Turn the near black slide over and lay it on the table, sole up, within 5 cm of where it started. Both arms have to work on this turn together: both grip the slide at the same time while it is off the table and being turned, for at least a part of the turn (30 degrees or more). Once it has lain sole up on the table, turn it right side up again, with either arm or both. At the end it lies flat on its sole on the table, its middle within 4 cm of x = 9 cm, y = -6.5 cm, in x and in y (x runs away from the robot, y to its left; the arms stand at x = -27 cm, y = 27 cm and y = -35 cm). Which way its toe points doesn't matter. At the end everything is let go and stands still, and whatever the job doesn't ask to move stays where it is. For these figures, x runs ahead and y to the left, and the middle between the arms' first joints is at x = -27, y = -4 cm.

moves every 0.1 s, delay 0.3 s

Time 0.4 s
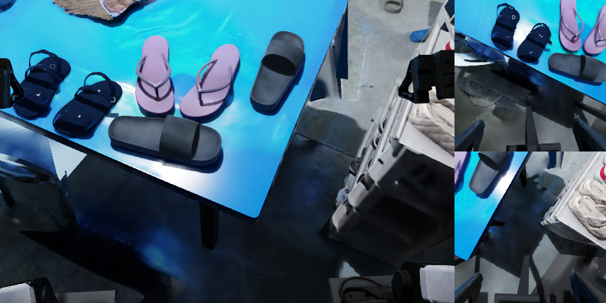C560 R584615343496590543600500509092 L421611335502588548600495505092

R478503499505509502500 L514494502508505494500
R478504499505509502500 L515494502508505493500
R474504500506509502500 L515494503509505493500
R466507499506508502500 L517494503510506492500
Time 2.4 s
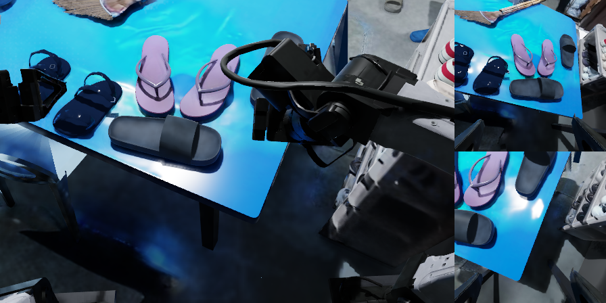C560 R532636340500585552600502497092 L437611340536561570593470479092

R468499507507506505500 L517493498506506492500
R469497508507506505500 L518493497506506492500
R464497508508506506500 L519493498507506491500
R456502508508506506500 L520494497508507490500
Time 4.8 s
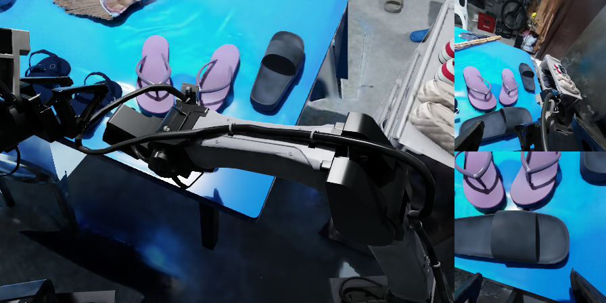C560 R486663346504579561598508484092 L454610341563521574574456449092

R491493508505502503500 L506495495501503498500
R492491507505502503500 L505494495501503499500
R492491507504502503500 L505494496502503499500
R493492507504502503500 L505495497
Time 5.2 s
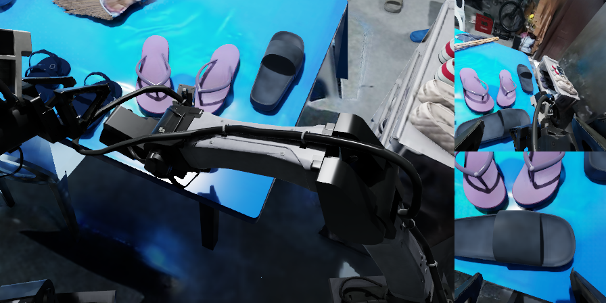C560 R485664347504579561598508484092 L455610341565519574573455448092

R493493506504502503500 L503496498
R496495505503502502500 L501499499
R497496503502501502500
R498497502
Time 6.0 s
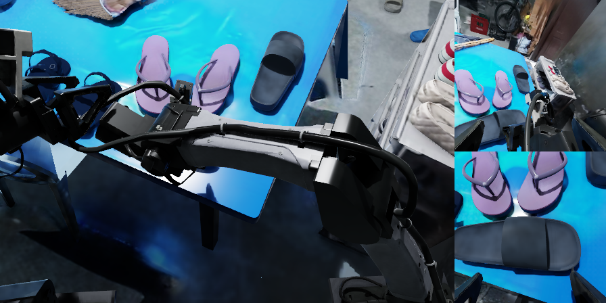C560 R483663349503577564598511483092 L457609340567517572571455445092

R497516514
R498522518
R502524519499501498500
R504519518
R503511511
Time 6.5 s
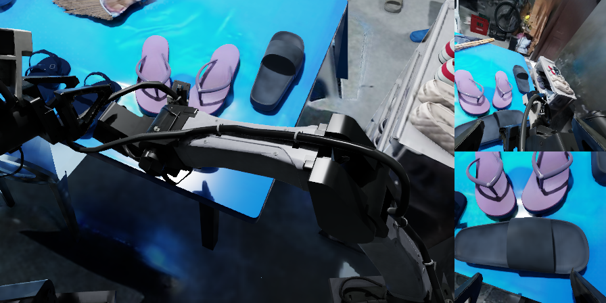C560 R480665351501576565598513483092 L457609340567517572571456445092

R501509508
R500508508
R502511509
R503511509498499498500
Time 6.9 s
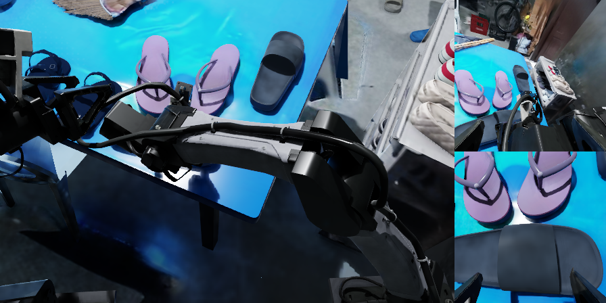C560 R481670355503576565597513480092 L457609340567517572571456445092

R503511508498499498500
R502511507498498498500
R501510507498498498500
R502508505498498498500
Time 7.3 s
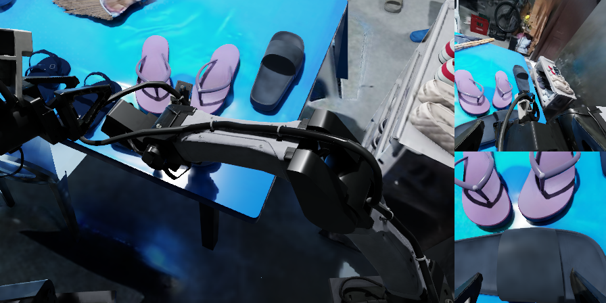C560 R481672358503575566597513480092 L457609340567517572571455445092

R502507503498498498500
R501505502498498499500
R502505501498498498500
R502505501498498498500
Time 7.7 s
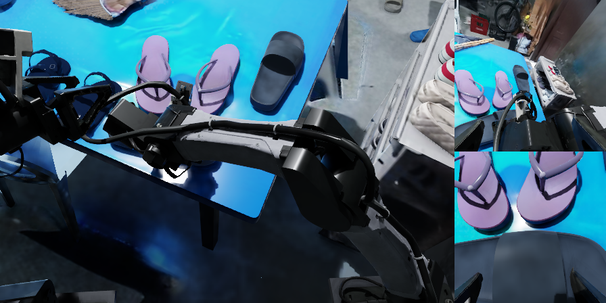C560 R481674359504575566597513480092 L457609340567517572571455445092

R502505501498498498500
R502505501498498498500
R502504500
R501503500
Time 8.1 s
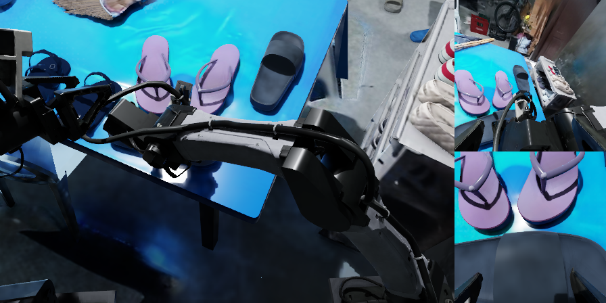C560 R481674359503575566597513480092 L457609340567517572571455445092

hold
hold
hold
hold
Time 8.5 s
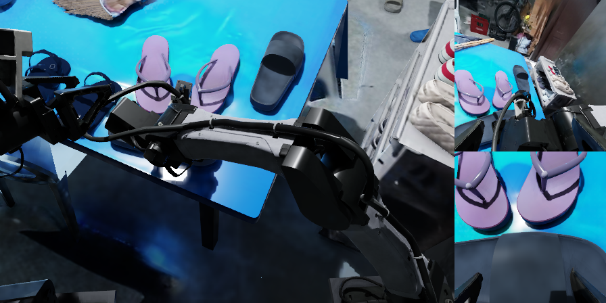C560 R481675360503576565598511482092 L457609340567517572571455445092

R501501500500501500460
R501501500500501500460
R500500500500501501460
R501500499500501500460
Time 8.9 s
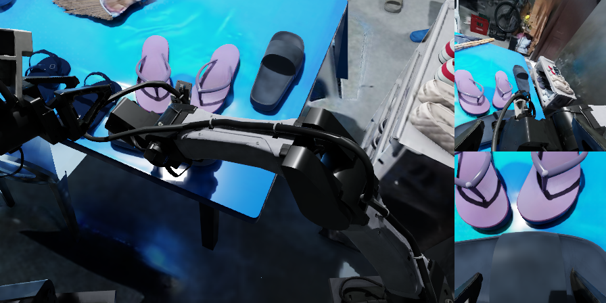C560 R481675360503576565598511482092 L457609340567517572571455445092

R501500499500500500460
R501500500500500500460
R504485499499499501490 L504500500502501498500
R507471499498499502490 L507500500503502497500
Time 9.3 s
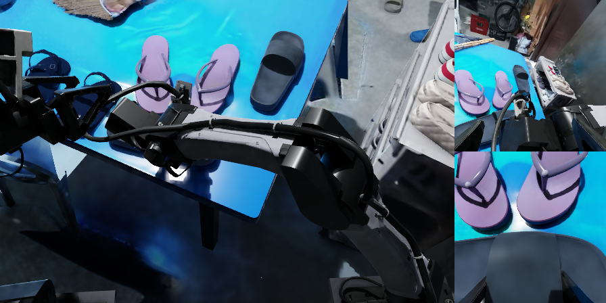C560 R481675360503576565598511482067 L457609340567517572571455445092

R510459499498498503490 L509501500503503495500
R514446500497496507490 L511501499502504494500
R515438501498495510490 L512502498502504493500
R516433500498494511490 L513503498501505493500
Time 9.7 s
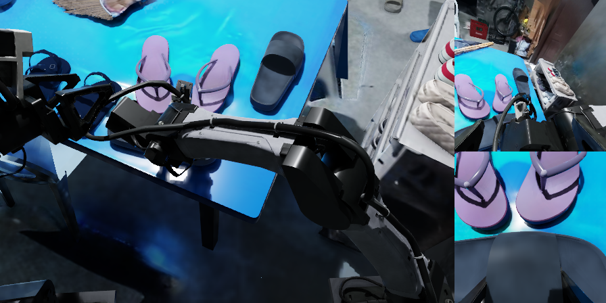C560 R481675359503577564598511482067 L457609341567514573570457443092

R519434499498493512490 L513503498501505493500
R521439496496491512490 L513502498501505493500
R522445495496491511490 L512503498500505494500
R523446494495490513490 L512505498500505494500
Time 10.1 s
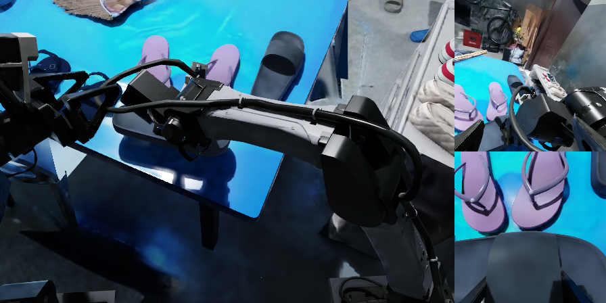C560 R488662360498581559597515483067 L460608341570503571566459437092

R524446491494489513490 L512503498501505494500
R523448490494488513490 L512504498501505493500
R522447489494487515490 L513504498501505493500
R522449487493486517490 L514505498500505493500
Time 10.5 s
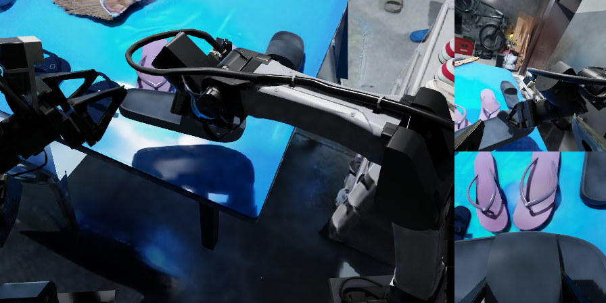C560 R496650360486584553596524487067 L463607340573495568561460431092

R518455486494487515490 L511504498499504494500
R516455484494485516490 L511503499500504493500
R514456482493484517490 L511502499502504493500
R510460483495486516490 L509504500500503494500
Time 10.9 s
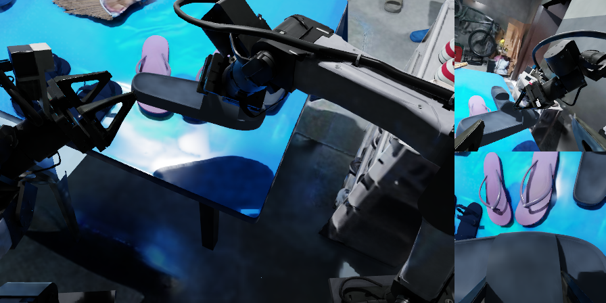C560 R504640360474586545594533490067 L467608339577488563555461426092

R505457483496486517490 L508505501499502494500
R502457481497486517490 L508502500500502494500
R501456482498487517490 L509502500500502494500
R499454486501489516490 L507503501499502495500
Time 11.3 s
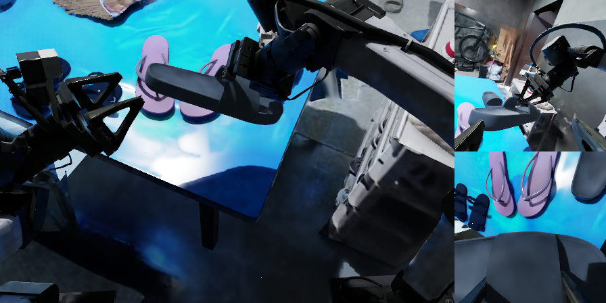C560 R512633359462586534590543493067 L470608338579481558549462421092

R494455484502489516490 L506502501499502496500
R492457483502490515490 L505502501499501496500
R492460482502490514490 L505501500500501496500
R492461483502491514490 L505501501500501496500
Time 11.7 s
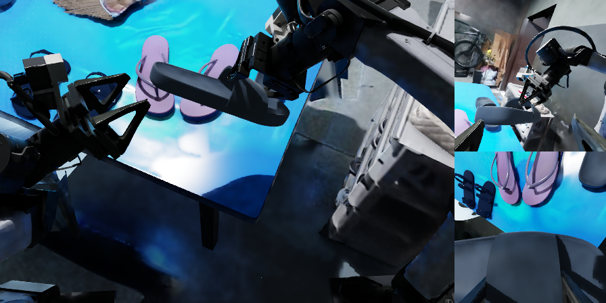C560 R515630356451584522586551495067 L473608338579474555545464418092

R493461484502492514490 L505502501499502496500
R493461483502492514490 L505502501499502497500
R494462485504493512490 L504502501498501497500
R496464487505494510490 L503501501
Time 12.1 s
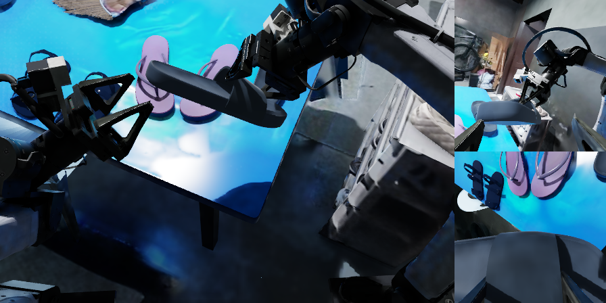C560 R514628354445582516583556497067 L474608337580470553542465416092

R497466489505495509490 L502500502
R498468490505496508490 L501500502
R498468491506496508490
R498468491506496508490
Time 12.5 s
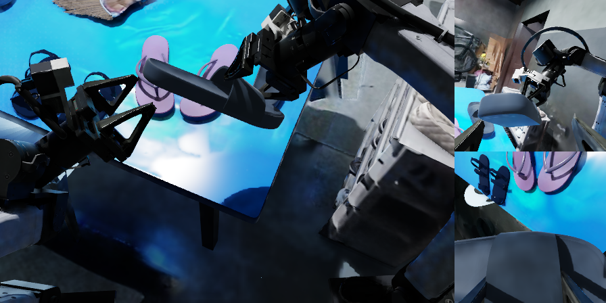C560 R512626352440579512580560498067 L475609337580469551540464416092

R498472493505497507490
R498482496503498504490
R499495498
R499503500
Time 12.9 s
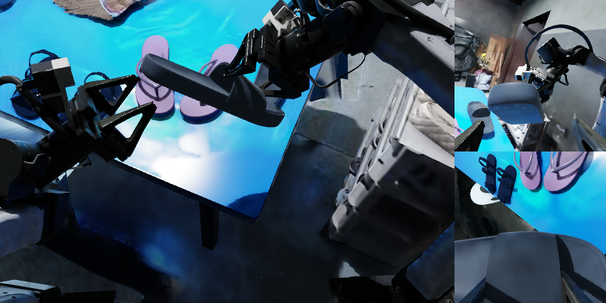C560 R512621351437576513577564501067 L475609337579469552540463416092

R500504501
R500504501
R500504501
R500504501
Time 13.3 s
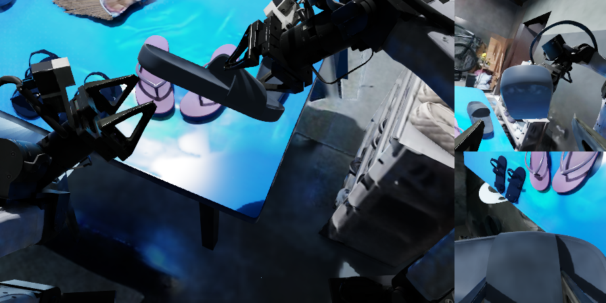C560 R512617350434574514575566504067 L475609337579468552540463416092

R500503501
R500503501
R500503501
R499503501
R499503501
R499503501
R499503501
R499503501
R500502501
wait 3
L506496506
L512493512499500501500
L515490516
L512487516
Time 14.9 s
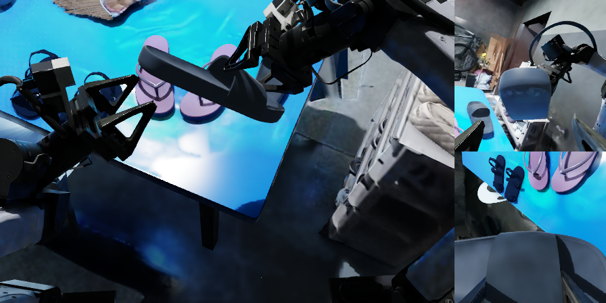C560 R512617350434574514575566503067 L475609337579468552540462416092

L510489514503498500500
L505492511
L505494509
L505493508
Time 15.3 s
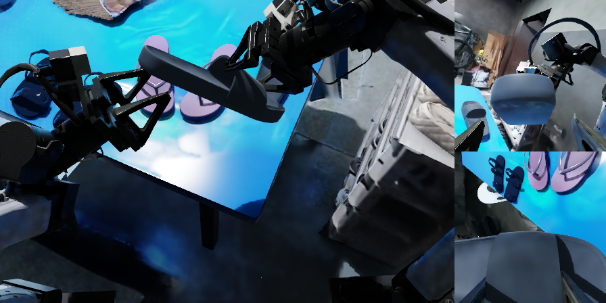C560 R512618350435574514575566503067 L481607341581470551538461416092

L506493509
L506493510
L506493509
L505494509
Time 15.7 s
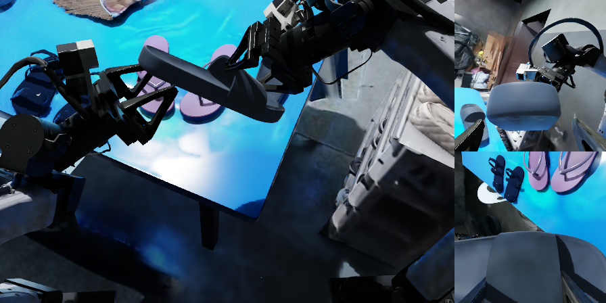C560 R512618350435574514575566503067 L483606342581469551538461416092

L503495507
L501496506
L500496504
L500496504
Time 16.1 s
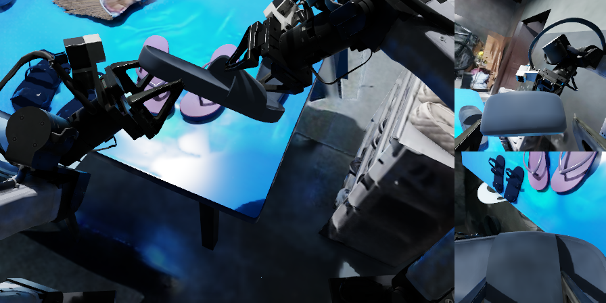C560 R512618350435574514575566503067 L485605344580469551538461416092

L500496504
L500496503
L500497502
L500498501
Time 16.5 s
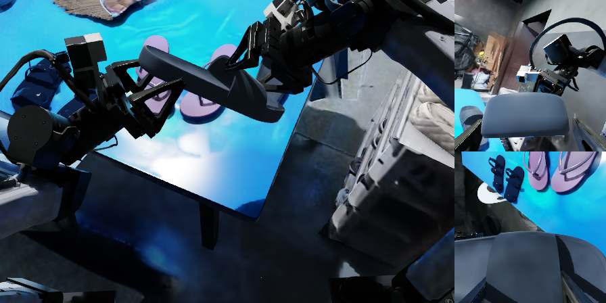C560 R512618350435574514575566503067 L485605345580469551539461416092

hold
hold
hold
hold
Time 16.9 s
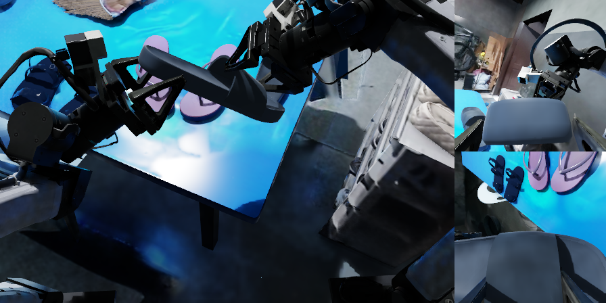C560 R512618350435574514575566503067 L485605345580469552540462416092

L500499500500500500460
L500499500500500500460
L499499500500500500460
L499499500500500500460
L499499500500500500460
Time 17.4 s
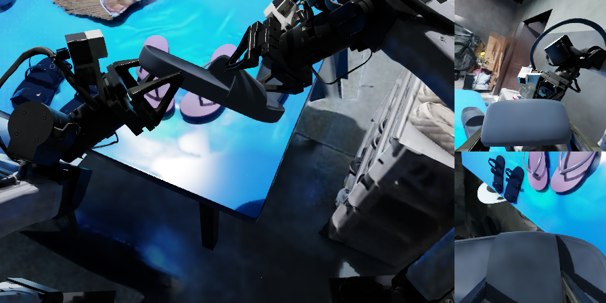C560 R512618350435574514575566503067 L486605345580469552540462416071

L499499500500500500460
hold
hold
R498506500493501503490 L499503505493501502490
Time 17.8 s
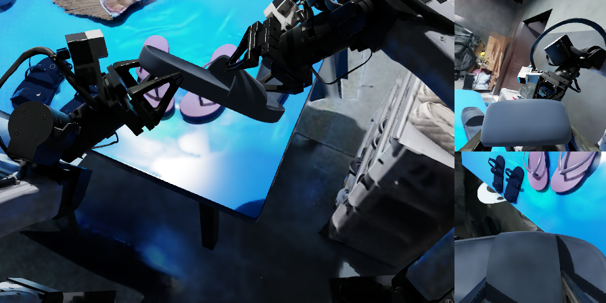C560 R512618350435574514575566503067 L486605345580470552540462416067

R497513501486502505490 L499506509486502504490
R495518500481502507490 L499509511482503506490
R494520498478502508490 L499512511481504506490
R495519496477502508490 L499512511481505505490
R495519495476503509490 L499513511480505505490
R495520494476503509490 L500515511480505505490
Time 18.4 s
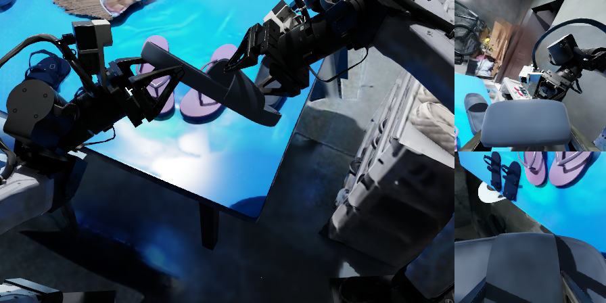C560 R512622352432573506573568492067 L486606349582483555542451423067

R494520494475503509490 L500516511480505505490
R494520495476503510490 L500517512480505505490
R494521495475504510490 L500519513480505505490
R495520494475504510490 L500520513480505505490
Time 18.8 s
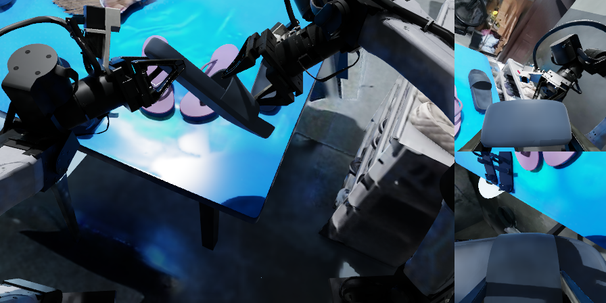C560 R510628352427568493567569474066 L486610353584503554544437435067

R495519494474504510490 L500520513479505505490
R495518494474504510490 L500521513479505504490
R495518494474504509490 L501522512479505504490
R497512495481503507490 L501516508486504502490
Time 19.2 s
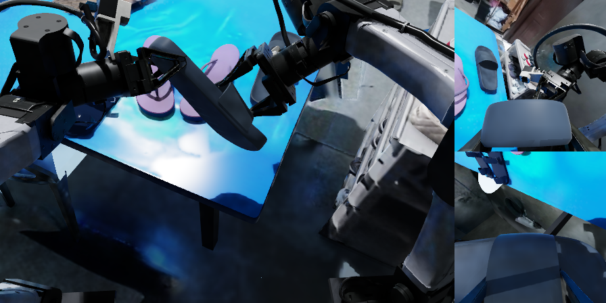C560 R509633351422560482561567458066 L485615357585519549547429448067

R499505496488502505490 L501510504493503499490
R500500496493501504527 L501505501497502498490
R500499496493501503527 L501504500498502498490
R501500496493501503521 L501504500498502498490
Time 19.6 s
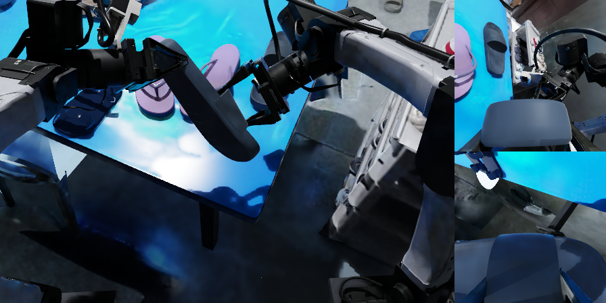C560 R507639350417549473555560442066 L485621361584536541551422463067

R502503497495501501500 L502503499498502498490
R503505498497501500500 L501502499498502498490
R502505498
R513497502
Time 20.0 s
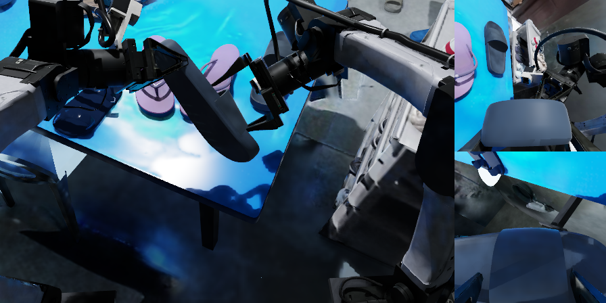C560 R506638350416546472552559439091 L485622362584536540551422464067

R523488506502500499500
R528479511507499499500 L496505505493495501490
R524472516515497501500 L492511510487490502490
R518474513518495500500 L488515515482486503490
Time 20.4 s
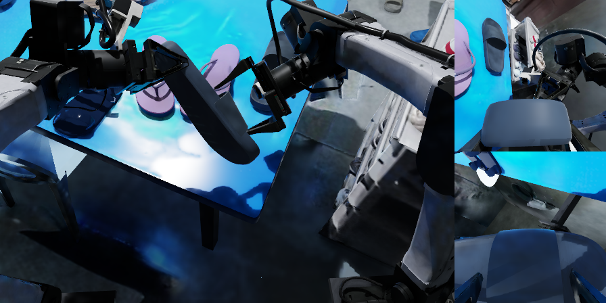C560 R508639349415545471552557436091 L485623361585536538550421464067

R514479510519495498500 L485515518481483504490
R510484508518495497500 L483514518481482505490
R509485506517495496500 L483514517481482505490
R507486505516496496500 L483514516481482505490
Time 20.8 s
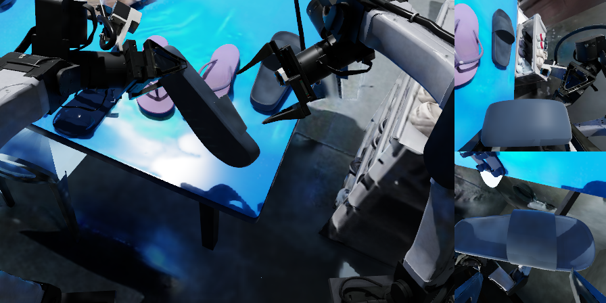C560 R517631352416546473552557436091 L484627363582543538553417480067

R506486505516497496500 L483515515480482505490
R506486503515497496500 L482515513480483505490
R505483501515497496500 L482515512480483505490
R505482500514497497500 L482515510481483505490
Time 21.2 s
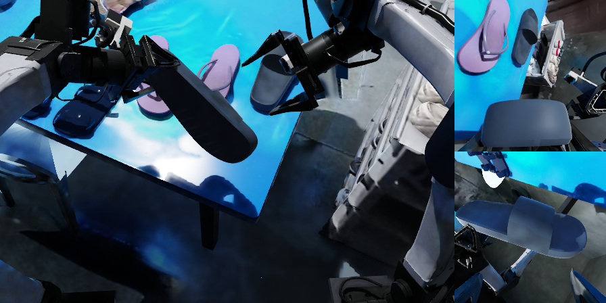C560 R519628353417550475555562444091 L480632366575554539557418505067

R504481499514497497500 L483515509481483505490
R503481499514498497500 L484516507480483504490
R503481499513498497500 L484516506480483504490
R502482498512498497500 L484517504479483504490
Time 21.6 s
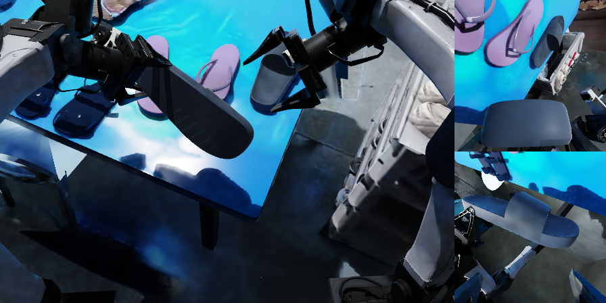C560 R520627354419555478557564449091 L475638369565568534558427536067

R502482499512497498500 L484516503479483505490
R502484498511497498500 L484516502480484505490
R501484498511497498500 L484516500480484505490
R501484498511498498500 L485517498480484505490
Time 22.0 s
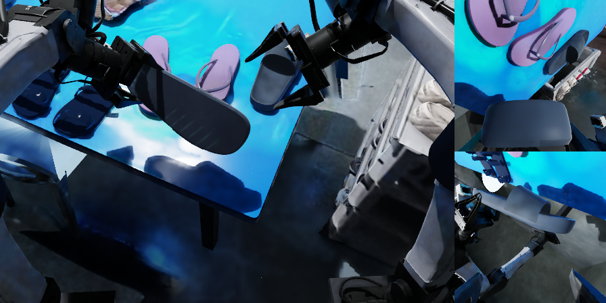C560 R521625354420557480559565452091 L470644369558577526552441561067

R501484497510498499500 L486518497479484505490
R501484497510498499500 L486519496479484505490
R500485497510498499500 L486520495479484505490
R500486498509498499500 L487522494480484507490
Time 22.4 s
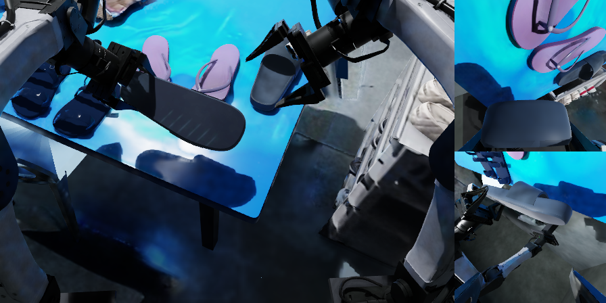C560 R521625354421559481560565453091 L466650368551585515543459580067

R500487498509498499500 L488524492480484508490
R499488498508497499500 L490525493484486510490
R498492498506498499500 L492524494488489511490
R499496498503498499500 L494521495491493511490
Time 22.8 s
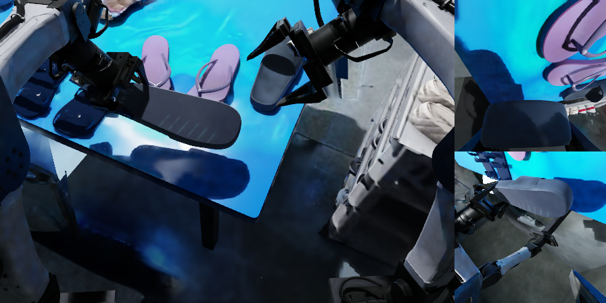C560 R522623354421560483560566455091 L463656367546589504531480593067

R500500499 L495519494492495510490
L498517494494497509490
L500513493495498507490
R500502500 L501512493496500506490
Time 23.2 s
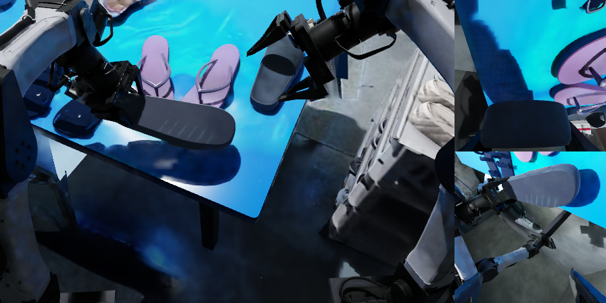C560 R522620354422561485561569461091 L460663366539592498520494598067

R500502500 L501513493497501504490
R499502500 L501516492497502504490
R499502501 L502517492497502504490
R499502501 L502516490496502504490
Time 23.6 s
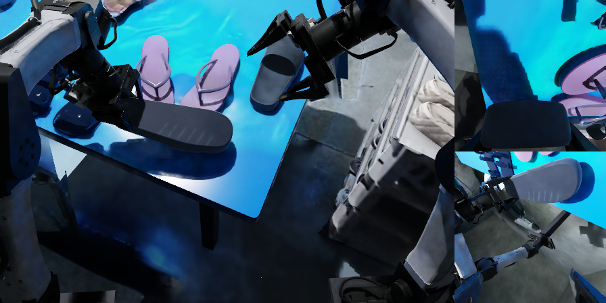C560 R522620353422561485562569462091 L459665366536593496517497599067

L502514490496502503490
R499502500 L502512489496502503490
R499502500 L502511490496502503490
R500502500 L502510490496502503490
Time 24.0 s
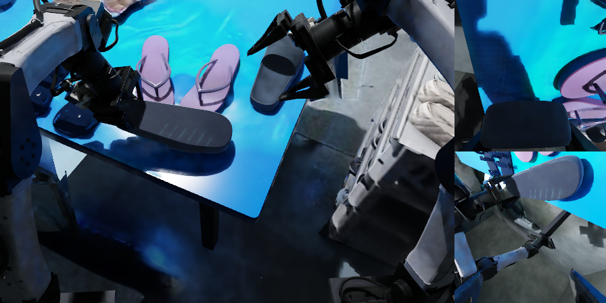C560 R522620354422561485562569462091 L459667366535594497516497599067

R500502501 L502510490496502503490
R500502501 L501509491497502503490
R500502501 L500506494498501502490
R500502501 L499503497
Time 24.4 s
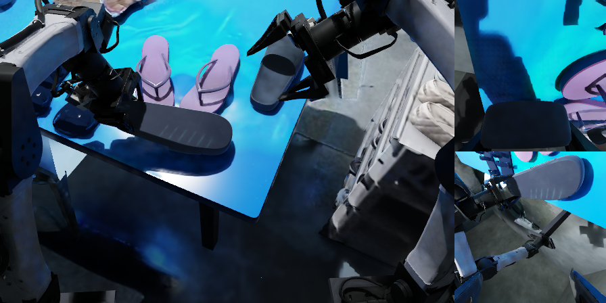C560 R522620353423561485562569462091 L460668366535594496517498599067

hold
hold
hold
hold
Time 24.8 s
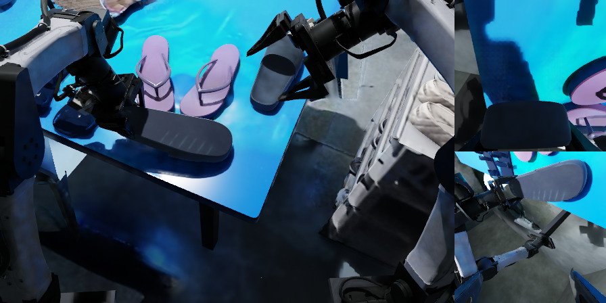C560 R522620353423561485562569462091 L460670364533594494518501598067

hold
L500500500500501500525
L500500500500501500525
L500500500500501500520
hold
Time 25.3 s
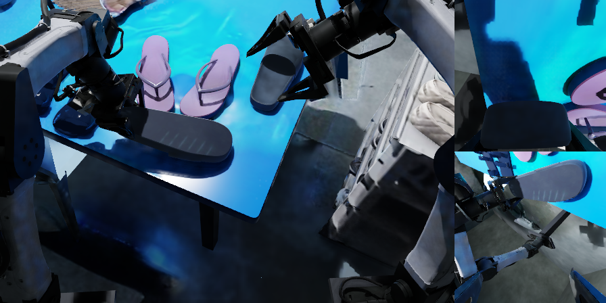C560 R522620354423562485562568461091 L460670364533594494518501598067

hold
hold
hold
hold
hold
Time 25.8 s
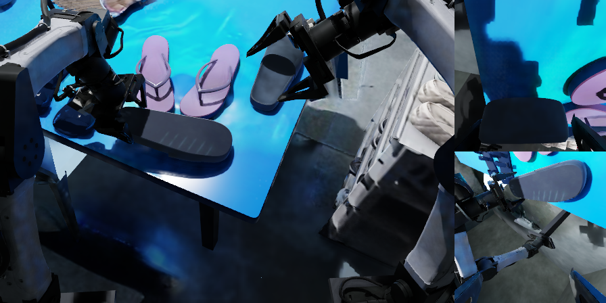C560 R522620354423562485562568461091 L460670364533594493518501598091

hold
hold
hold
hold
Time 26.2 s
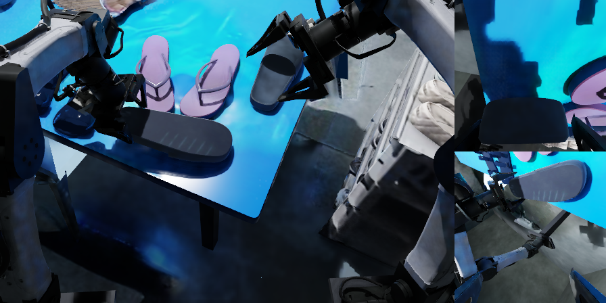C560 R522620354423562485562568461091 L460670364533594493518500598091

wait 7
L500499501
hold
hold
hold
L500499501500499500460
L500499501500499500460
L500499500500500500460
L500499500500500500460
L500500501500499500460
L500499501500499500460
